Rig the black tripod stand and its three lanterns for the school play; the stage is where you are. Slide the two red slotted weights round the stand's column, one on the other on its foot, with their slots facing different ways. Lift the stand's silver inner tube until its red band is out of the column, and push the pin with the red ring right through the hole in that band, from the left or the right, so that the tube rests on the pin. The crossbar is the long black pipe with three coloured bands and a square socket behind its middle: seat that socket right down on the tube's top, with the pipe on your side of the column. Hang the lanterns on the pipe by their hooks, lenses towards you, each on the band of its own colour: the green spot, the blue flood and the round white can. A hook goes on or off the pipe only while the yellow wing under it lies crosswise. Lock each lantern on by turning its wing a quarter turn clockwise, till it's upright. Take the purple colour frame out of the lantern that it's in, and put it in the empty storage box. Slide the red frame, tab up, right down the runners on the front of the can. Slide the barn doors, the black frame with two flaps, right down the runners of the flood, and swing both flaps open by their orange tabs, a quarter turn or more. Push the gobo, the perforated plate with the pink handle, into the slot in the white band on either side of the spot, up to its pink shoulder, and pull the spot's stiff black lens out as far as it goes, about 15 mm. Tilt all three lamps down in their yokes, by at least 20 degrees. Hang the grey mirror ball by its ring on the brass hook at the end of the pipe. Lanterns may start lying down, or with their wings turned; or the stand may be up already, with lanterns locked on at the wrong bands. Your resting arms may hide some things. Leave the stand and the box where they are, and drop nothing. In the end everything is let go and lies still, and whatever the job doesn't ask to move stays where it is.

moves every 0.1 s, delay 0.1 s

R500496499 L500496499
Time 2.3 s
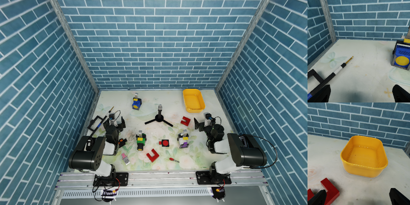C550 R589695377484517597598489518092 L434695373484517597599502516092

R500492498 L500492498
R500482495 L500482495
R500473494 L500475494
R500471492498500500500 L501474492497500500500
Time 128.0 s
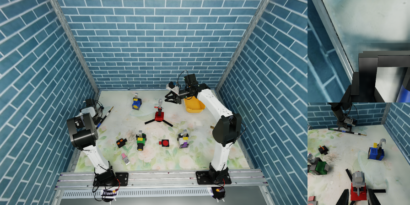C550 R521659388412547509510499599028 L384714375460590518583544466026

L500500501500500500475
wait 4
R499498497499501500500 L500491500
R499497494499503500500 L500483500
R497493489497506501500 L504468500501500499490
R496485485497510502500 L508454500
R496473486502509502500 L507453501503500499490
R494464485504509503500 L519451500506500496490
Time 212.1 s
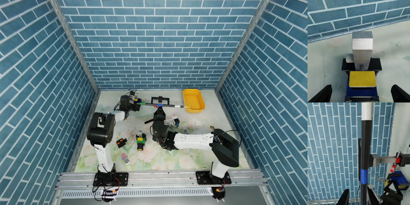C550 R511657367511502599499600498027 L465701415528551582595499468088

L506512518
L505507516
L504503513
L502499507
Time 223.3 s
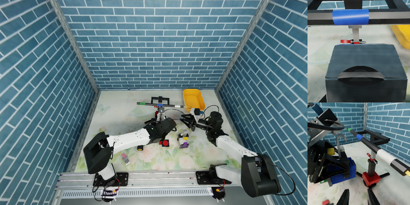C550 R545669359410509543543500590027 L514679361510551586599499489067

R500501498 L496493500
R500501498 L496493500
R500501498 L496494500
L496494500
L497494499
L496494499
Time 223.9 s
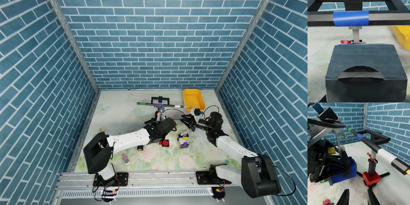C550 R545669359410509543543500590027 L514678361510550586599500489067

L496494499
L496494499
L497495499
L497495499
L497497499
L497498499
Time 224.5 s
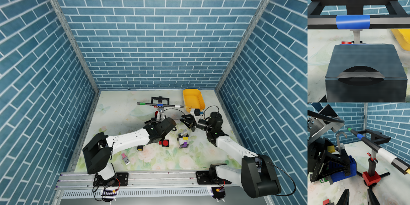C550 R545669359410509543543500590027 L514677361510550586599499489067

L498498499
L498498499
L498498499
L498498499
L498498499
L498499499
hold
L499502499
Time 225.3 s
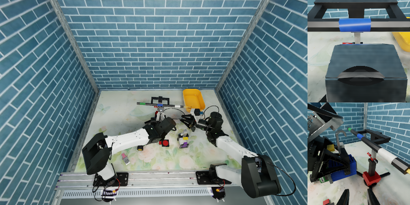C550 R545669359410509543543500590027 L514676361510549587599499490067

L499503500
L499503499
L499503505
L499502511
L499502515
L502502516
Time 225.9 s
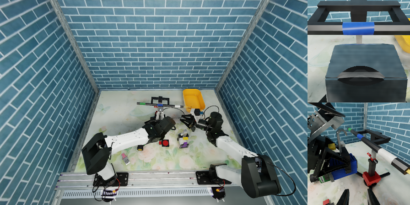C550 R545669359410509543543500590027 L512676363508548587600499491067

L507503511
L511504510498503499490
L512507510498503499490
L511508511497503500490
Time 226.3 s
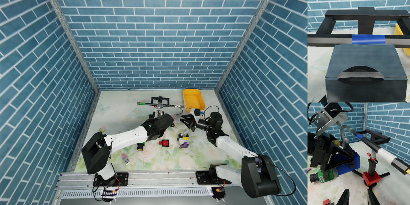C550 R545669359410509543543500590027 L511674366507547588600499493067

L511509511497503500490
L511507511497503500490
L511508509498503499490
L511508506498504499490
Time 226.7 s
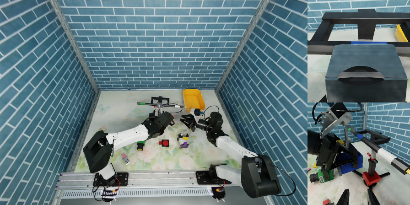C550 R545669359410509543543500590027 L511675369506547588600499493067

L511508504498504499490
L511509503497503500490
L510510503497503500490
L509510503497503500490
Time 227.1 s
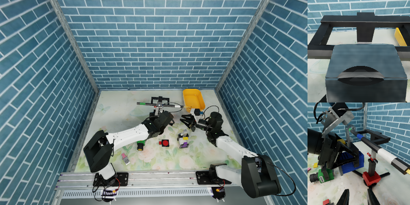C550 R545669359410509543543500590027 L511674370507547588600499492067

L509510502497503500490
L509510502497503500490
L509509502497503500490
L509509502497503500490
L509509502497503500490
L509509502497503500490
L509509502497503500490
L508508502497502500490
